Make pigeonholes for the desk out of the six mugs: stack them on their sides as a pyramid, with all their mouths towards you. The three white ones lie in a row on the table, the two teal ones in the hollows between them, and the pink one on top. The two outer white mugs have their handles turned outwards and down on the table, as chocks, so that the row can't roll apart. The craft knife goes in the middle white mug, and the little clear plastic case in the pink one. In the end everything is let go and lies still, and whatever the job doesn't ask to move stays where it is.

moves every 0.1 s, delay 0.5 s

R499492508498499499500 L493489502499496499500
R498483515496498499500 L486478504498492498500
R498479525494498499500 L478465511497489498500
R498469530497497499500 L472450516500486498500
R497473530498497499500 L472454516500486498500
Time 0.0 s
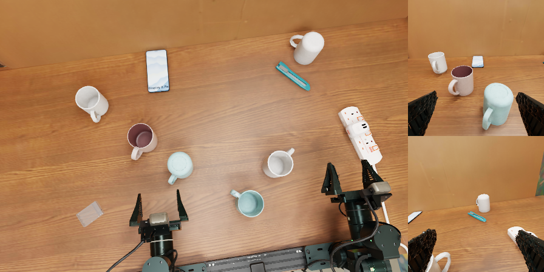C578 R591688276492498600599506508096 L469693258489513599599505510097

R497480532499496499500 L471462520498486497500
R497482536500496499500 L469464525497485497500
R498485540499496499500 L467465530496485497500
R498485528501497499500 L475470521500488498500
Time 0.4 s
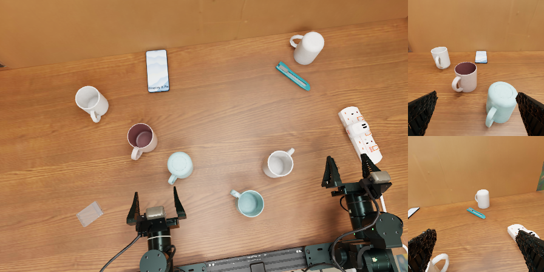C578 R591687283492508599600506508096 L465690261482522596598505517097

R498487528502497499500 L474475522500489498500
R499486533504497499500 L472480526498488498500
R500490541502497499500 L467480534496487498500
R500491529 L475483524499490498500
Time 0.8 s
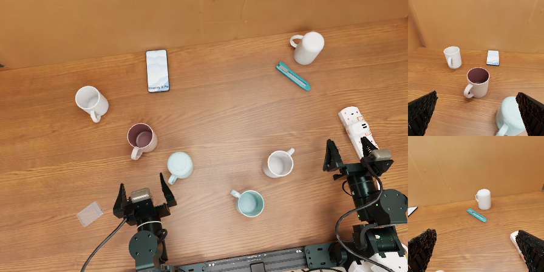C578 R590686293490514599599506509096 L458685268473531591596505527097

R500491529503498499500 L475485523499490498500
R501491534504498499500 L473486527499490498500
R502496541504498498500 L468491535497489497500
R501494530503498499500 L475491524498491498500
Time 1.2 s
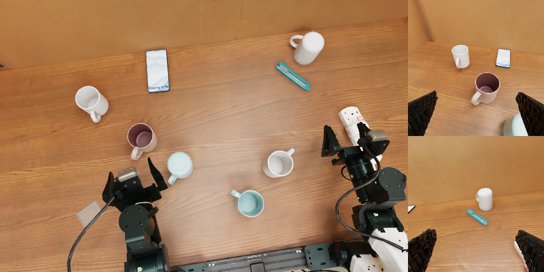C578 R590688303488517598599506512096 L450683276465540585593505536097

R501496530504498499500 L475493524499491498500
R501495534505498499500 L473493528499491498500
R502501541505498498500 L468498534497490497500
R502499530504498498500 L475497524498492498500
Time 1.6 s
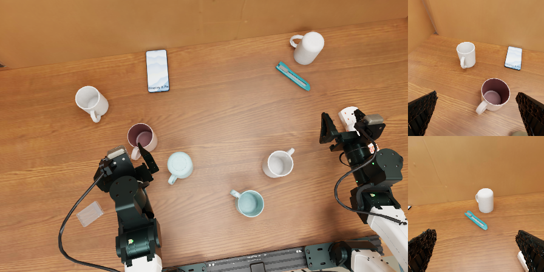C578 R590690313486519597599506513096 L443685285460548578590506543097

R502498530505498498500 L475497524499492498500
R502497534506498498500 L473498527499491498500
R502502541506498498500 L468503533498490497500
R502501529505498499500 L475501523499492498500
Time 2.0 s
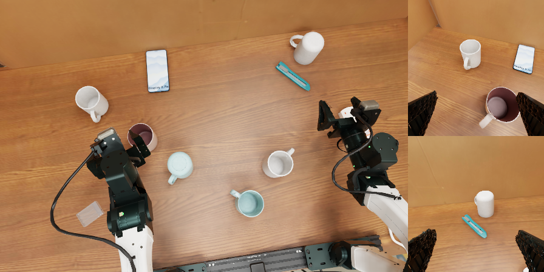C578 R590694324485518597599505515096 L436690295456557569587508549097

R503500530506498499500 L475500525500491498500
R503498535508497499500 L474499529500491497500
R503501542509497499500 L469502536500490496500
R502501530507498500500 L475502525501491497500
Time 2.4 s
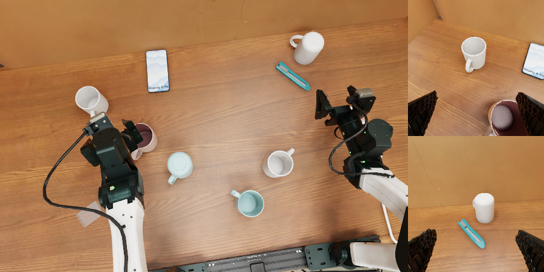C578 R591697332484517597599503516096 L430694302454562563585509553097

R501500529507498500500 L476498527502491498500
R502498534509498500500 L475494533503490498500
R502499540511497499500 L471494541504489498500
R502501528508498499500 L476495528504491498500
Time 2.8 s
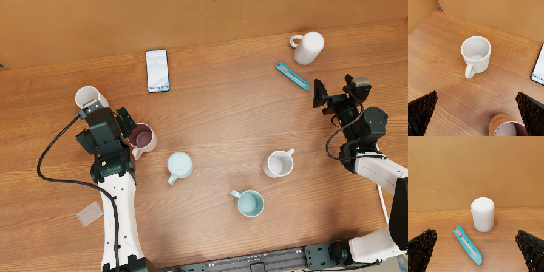C578 R591700342482512598598502518096 L424699310453568556582509557097

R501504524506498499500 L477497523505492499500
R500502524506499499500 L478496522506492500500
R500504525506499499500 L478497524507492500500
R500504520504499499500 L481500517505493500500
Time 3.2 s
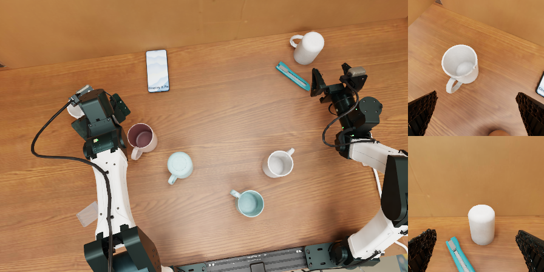C578 R591703353480504598598500520096 L418702321453572550578507562097

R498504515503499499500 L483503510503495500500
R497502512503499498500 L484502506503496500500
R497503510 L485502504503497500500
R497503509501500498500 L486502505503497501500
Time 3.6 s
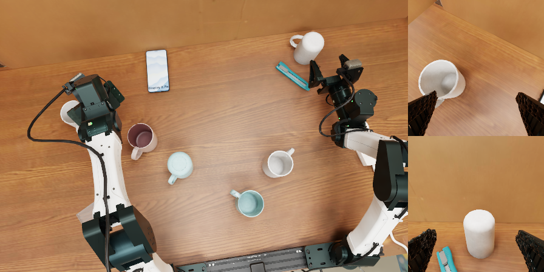C578 R591706360479500598598500521096 L414704328451571550575504566097

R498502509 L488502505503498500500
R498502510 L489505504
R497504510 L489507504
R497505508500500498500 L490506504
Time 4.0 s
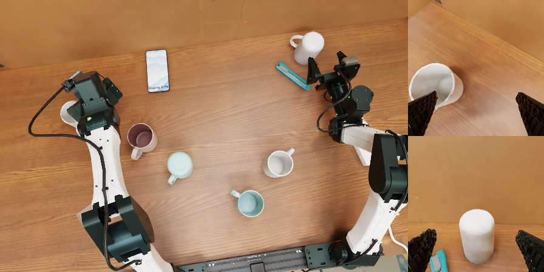C578 R591709363479500598598499521096 L412707329451572549573504568097

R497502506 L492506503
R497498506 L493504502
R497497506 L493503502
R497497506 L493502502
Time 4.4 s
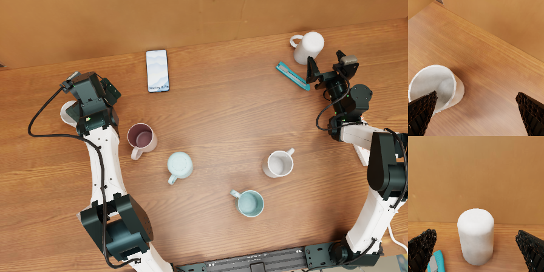C578 R591710365479500598598498521096 L410708330450571550573503569097

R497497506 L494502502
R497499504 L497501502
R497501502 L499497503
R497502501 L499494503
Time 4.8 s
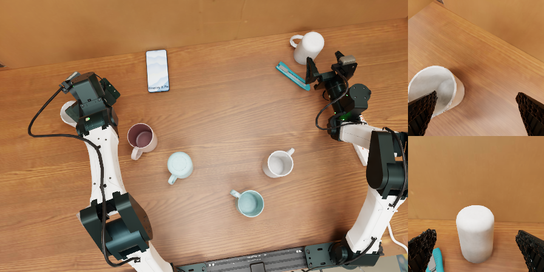C578 R591711365479502598598497521096 L409708330450571550573503569097

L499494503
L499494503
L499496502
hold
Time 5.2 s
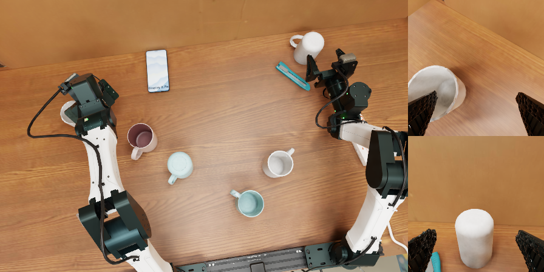C578 R591710366479500598598496521096 L408711330450572549572503569097

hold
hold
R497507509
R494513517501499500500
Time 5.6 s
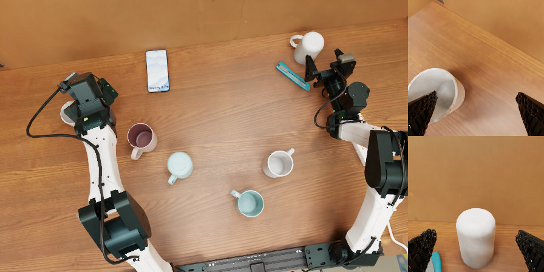C578 R591711366479501598598496521096 L408709331450571550572502569097

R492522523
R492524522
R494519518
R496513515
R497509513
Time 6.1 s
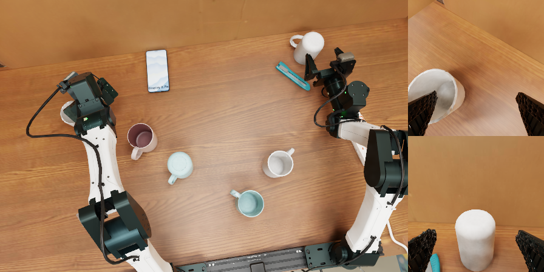C578 R590712369479499598598496521096 L408709331450571550572502569097

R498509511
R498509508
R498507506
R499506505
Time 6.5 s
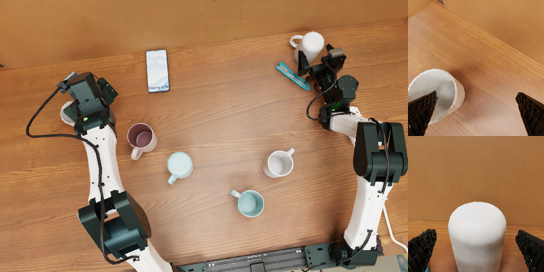C578 R587719376478500597597496522096 L408709331450571550572502569097

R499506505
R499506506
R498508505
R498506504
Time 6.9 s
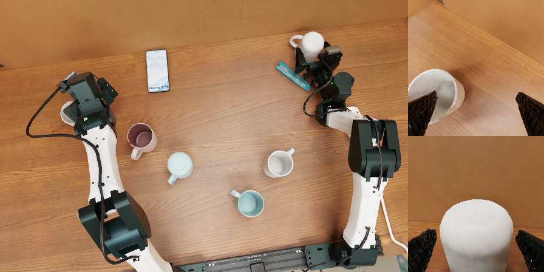C578 R587722379478500598597496522096 L408709331450571550572502569097

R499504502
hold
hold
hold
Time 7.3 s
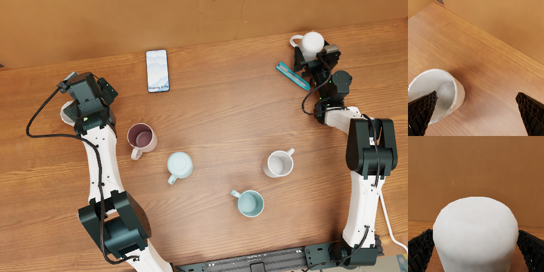C578 R586724381478500598597496522096 L408709331450571550572502569097

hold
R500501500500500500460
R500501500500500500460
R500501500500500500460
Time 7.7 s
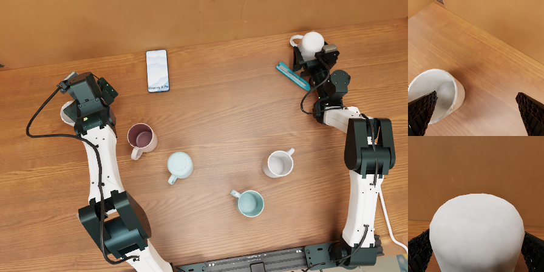C578 R586724382478500598597496522096 L408709331450571550572502569097

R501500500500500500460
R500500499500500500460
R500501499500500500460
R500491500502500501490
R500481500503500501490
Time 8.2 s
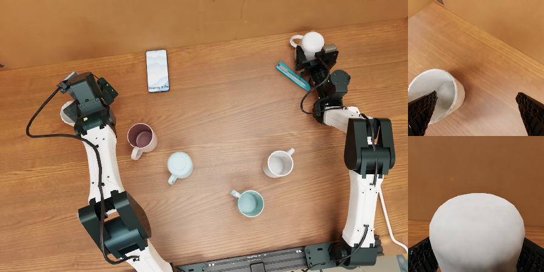C578 R586725382478500598597496522075 L408709331450571550572502569097

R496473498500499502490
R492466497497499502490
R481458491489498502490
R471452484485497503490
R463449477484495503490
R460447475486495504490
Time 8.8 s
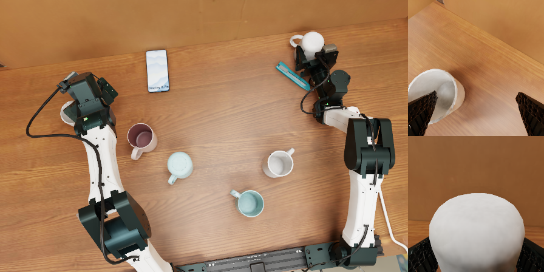C578 R586725382478500598597496522075 L408709331450571550572502569097

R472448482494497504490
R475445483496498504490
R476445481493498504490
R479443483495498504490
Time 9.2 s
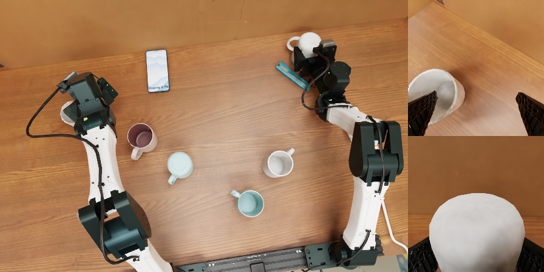C578 R581724379477521595597501523075 L408709331450571550572502569097

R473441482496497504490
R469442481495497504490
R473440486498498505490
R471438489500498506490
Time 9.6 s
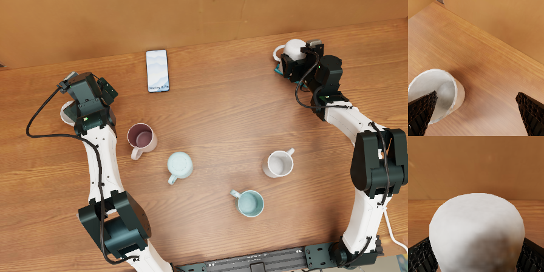C578 R570723369473545585596508526075 L408709331450571550572502569097

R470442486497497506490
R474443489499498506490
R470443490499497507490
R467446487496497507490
